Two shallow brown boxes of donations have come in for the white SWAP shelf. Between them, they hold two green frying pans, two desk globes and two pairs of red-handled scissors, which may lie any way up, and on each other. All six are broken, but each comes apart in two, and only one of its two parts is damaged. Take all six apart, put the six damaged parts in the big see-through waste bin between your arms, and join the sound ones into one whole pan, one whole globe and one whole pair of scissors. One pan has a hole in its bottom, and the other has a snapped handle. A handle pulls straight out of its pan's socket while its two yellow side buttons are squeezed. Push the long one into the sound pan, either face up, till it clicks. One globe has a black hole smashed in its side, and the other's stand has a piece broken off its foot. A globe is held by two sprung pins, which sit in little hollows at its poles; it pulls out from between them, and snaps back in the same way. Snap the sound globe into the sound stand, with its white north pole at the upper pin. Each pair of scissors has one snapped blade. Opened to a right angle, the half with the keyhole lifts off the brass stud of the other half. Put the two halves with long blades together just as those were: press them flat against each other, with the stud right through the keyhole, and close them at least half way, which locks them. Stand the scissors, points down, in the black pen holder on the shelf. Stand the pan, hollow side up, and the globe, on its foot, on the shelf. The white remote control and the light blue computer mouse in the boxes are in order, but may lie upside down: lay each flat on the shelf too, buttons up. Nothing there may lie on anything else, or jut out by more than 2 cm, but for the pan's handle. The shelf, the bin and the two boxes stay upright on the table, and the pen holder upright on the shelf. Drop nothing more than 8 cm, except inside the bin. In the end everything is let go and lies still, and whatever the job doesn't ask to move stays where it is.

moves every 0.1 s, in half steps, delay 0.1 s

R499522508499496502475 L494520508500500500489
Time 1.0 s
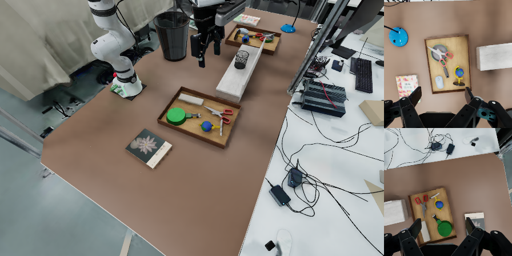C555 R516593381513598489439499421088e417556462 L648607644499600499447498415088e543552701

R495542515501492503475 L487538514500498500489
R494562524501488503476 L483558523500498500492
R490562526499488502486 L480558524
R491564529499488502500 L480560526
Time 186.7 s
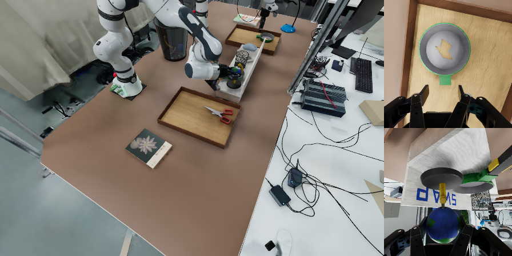C555 R568670470580538545450501587064e435563467 L650699651499600501474501403062e560563688

hold
hold
hold
hold
hold
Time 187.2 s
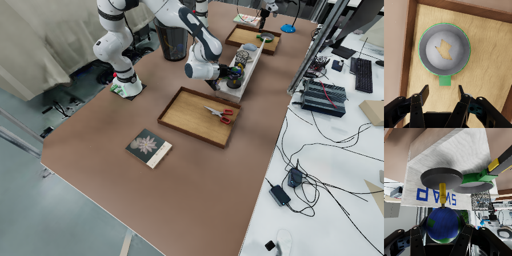C555 R568670470580538545450501587064e436564466 L650699651499600501474500403062e561563687

R496514498 L498518499498500499486
R495530498498500504490 L498536499498498499486
R494534499 L498546499500498500489
R497524501501502503490 L501538498
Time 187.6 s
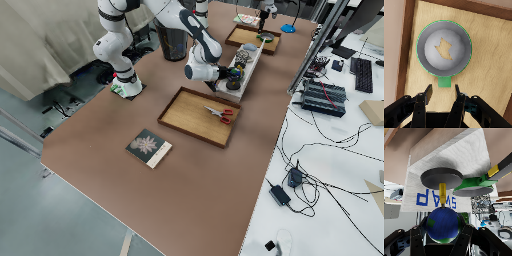C555 R567673470580539545450501587064e436564466 L650702651500600500475500403049e562564687

R499510502 L502520496
R497510501 L503516499
R497512501 L501516498
R498510499 L501518498
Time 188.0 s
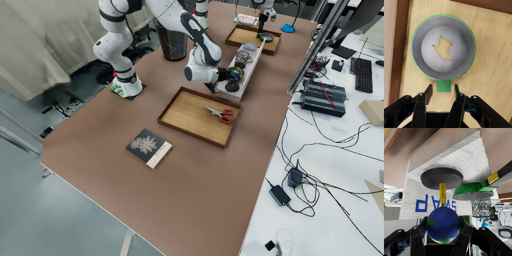C555 R567677470580540545451500587064e438566465 L650708651500600500475500403048e564567685

R500508500 L501514498
L503512499
L503512499
L502516496
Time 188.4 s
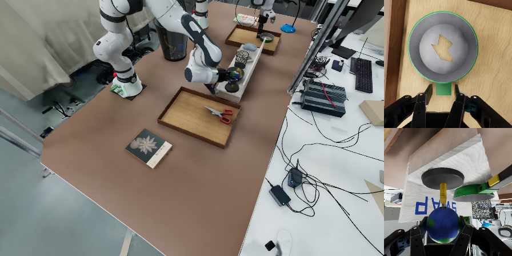C555 R567678470580540544451500587064e439566465 L650711651500600500475500403048e566568684

L501510498
L501504498
hold
hold
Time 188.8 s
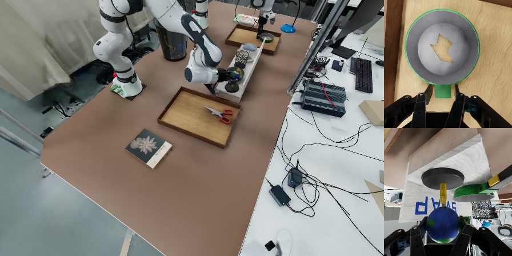C555 R567678470580540545451500587064e439566465 L650713651500600500475500403048e567569683

hold
hold
hold
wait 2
R500500500499500502514 L500500500500500500460
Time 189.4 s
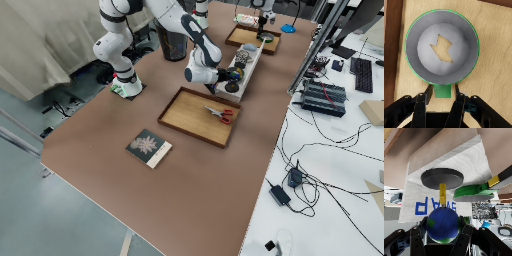C555 R566679470580540545451500587064e439566465 L650713651500600500475500403048e567569683

R500500500499500502514 L500500500500500500460
R500498500499500502514 L500500500500500500460
R500498500500500500508 L500500500500500500466
L500500500500500500467
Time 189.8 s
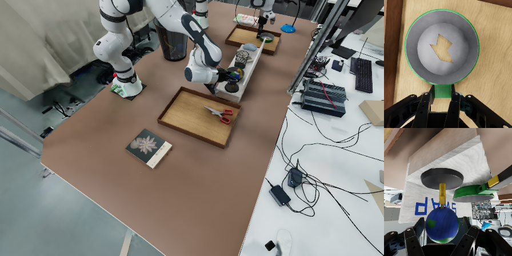C555 R566679470580540544451500587078e439566465 L650713651500600500475500403033e567569683

L500500500500500500467
L500500500500500500467
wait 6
R483490490
R463482479498498499500
R448478463487494501500
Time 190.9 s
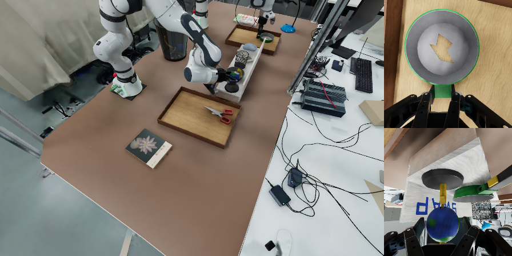C555 R565678469580541544451501587078e438565465 L650713651500600500475500403033e567569683

R450482455478490501500
R466494458471486502500
R477502463468484503500
R488510464465484504500
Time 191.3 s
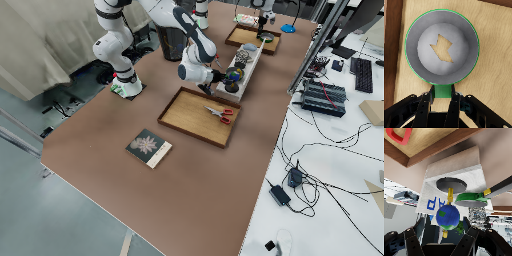C555 R556675460576549543444516582078e431561466 L650713651500600500475500403033e567569683

R493510468466484502500
R498512471468482503500
R496514470468480503500
R500514467467478505500
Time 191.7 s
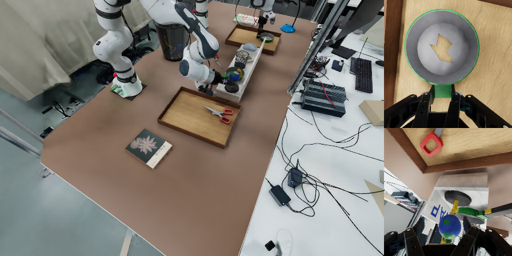C555 R554678453570560538434534567078e431561467 L650713651500600500475500403033e567569683

R501516470467478505500
R501516470469478506500
R500516467471478506500
R498516466471476506500
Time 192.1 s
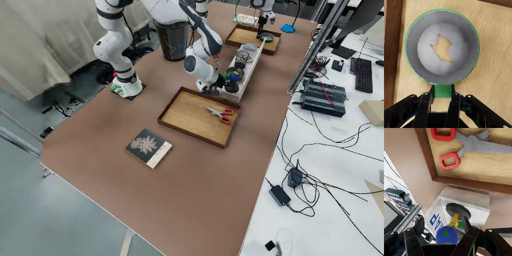C555 R554681447562571534423545546078e433562466 L650713651500600500475500403033e567569683

R500514467471476506500
R501514470473476507500
R499514469473474507500
R498516466474474508500
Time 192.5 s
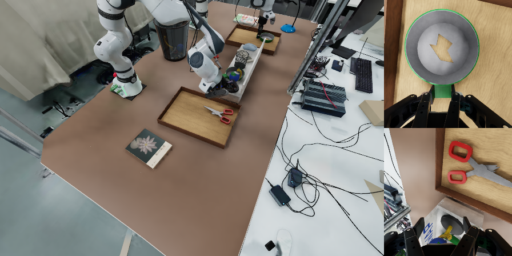C555 R553683440553580528415549521078e435563466 L650713651500600500475500403033e567569683

R498516466474474508500
R499514469476472509500
R501514470476472509500
R499514469477470512500
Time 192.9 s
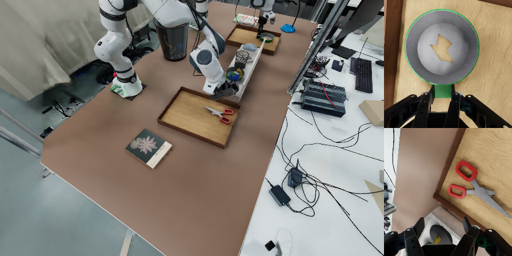C555 R552686434543587522411545494078e437565466 L650713651500600500475500403033e567569683

R499514469477470512500
R499514469479470512500
R498512466480470511500
R498514466481470513500
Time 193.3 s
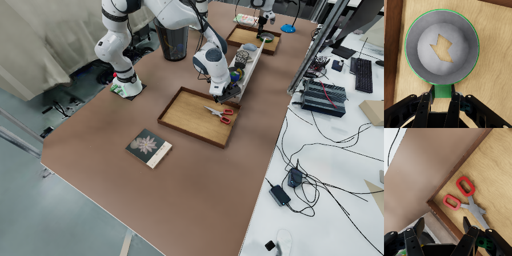C555 R551689427532593516412535467078e441568465 L650713651500600500475500403033e567569683

R500514467481470513500
R499514469481468513500
R500514467483468512500
R498512466484468515500
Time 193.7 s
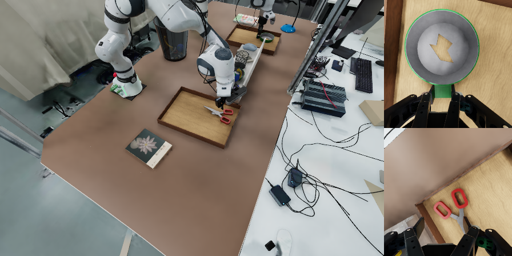C555 R551692421520598509421522443078e445571464 L650713651500600500475500403033e567569683

R500512467486468516500
R500514467486468516500
R499516469487470514500
R501510478491482509500
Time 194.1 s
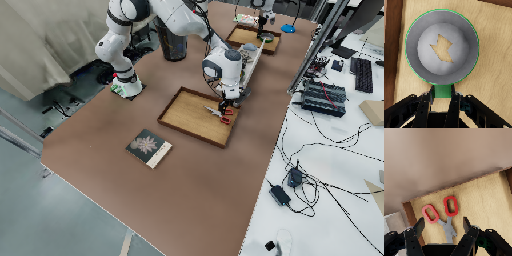C555 R550695414508600502435507424078e449576463 L650713651500600500475500403033e567569683

R502512490495490506500
R501514492498492505500
R500518489498492505500
R502512490498494504500
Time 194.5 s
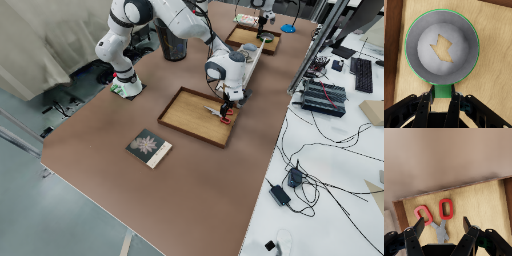C555 R550698412504600500442502419078e452579462 L650713651500600500475500403033e567569683

R501510494
R501510498
R501516498498498499500
R503512497
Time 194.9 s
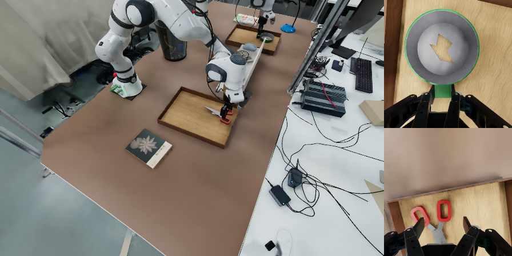C555 R550700411502600499443501418078e453581462 L650713651500600500475500403033e567569683

R501506498
hold
hold
hold
R504516502503498503475 L498476499
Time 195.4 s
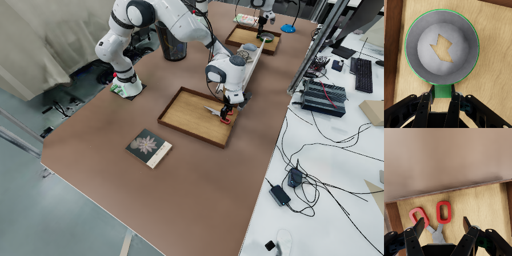C555 R550702411503600499444500417078e454582462 L650713651500600500475500403033e566569684

R506532505506498507475 L496454498
R509542504506500507477 L484432497
R510536502505500504487 L473430497503502503490
R505520504 L473450497
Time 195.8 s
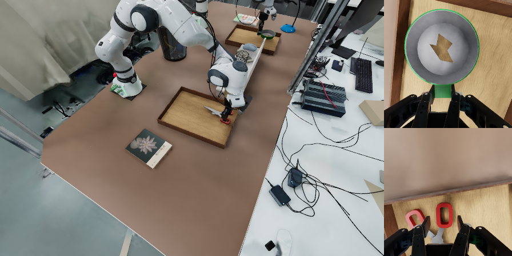C555 R550708411499600501445500417055e456586460 L648703650499600500475500403033e562565686

R503520503 L470454493503502503490
R502526501 L459458493
R502530501 L446450489503502503490
R502524501 L448446489505504504490
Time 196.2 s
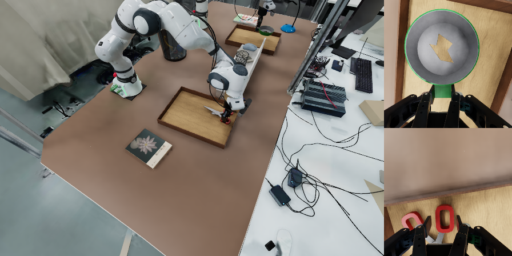C555 R550713412498600502445500417053e458589459 L640693648496600501473500404033e555559690

R504512502 L451450491504504506490
R504510502 L452452489503502503490
R504506502 L448452489503502503490
R502504501 L450452490503504503490
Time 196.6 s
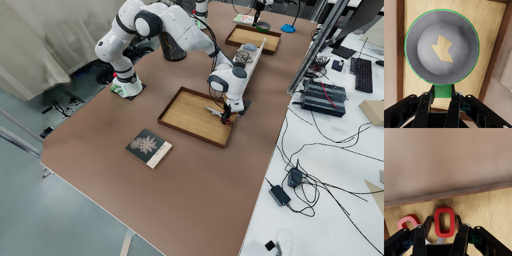C555 R550715412498600502445501417053e459590459 L630683646493600503471501404033e546554695

L450452488502504505490
L450452488502502505490
L450452488505502504490
L450450488505504504490
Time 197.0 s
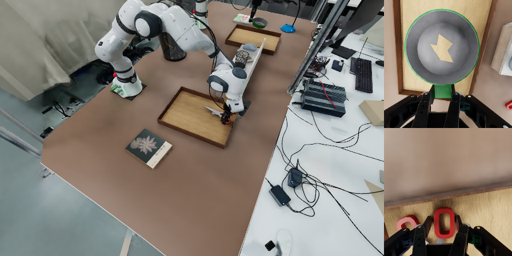C555 R551716412498600502445501417053e459591459 L621674644489599505468501405033e540552700

L450452488503504503490
L452452489502502505490
L450452488502502505490
L449452486502504505490
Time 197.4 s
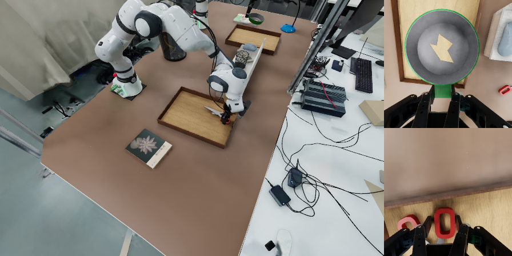C555 R551716412498600502445501417053e459591459 L609663641486599508465502406033e532550705

L450450484502504505490
L449450488
L451450487502502505490
L449450486502502505490
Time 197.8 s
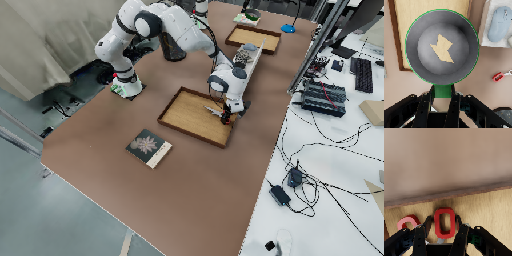C555 R551716412498600502445501417053e459591459 L599653638482598510463502407033e527549710

L449450486502502505490
L450452484502504505490
L448452485502504505490
L449450486502502505490
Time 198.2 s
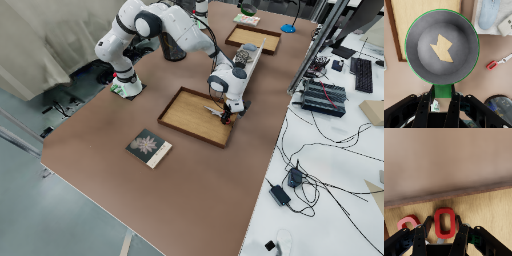C555 R551716412498600502445501417053e459591459 L589643636479597512460502408033e523548713

L451450487500502504490
L450450488501502507490
L449452486501502507490
L450452484502502505490
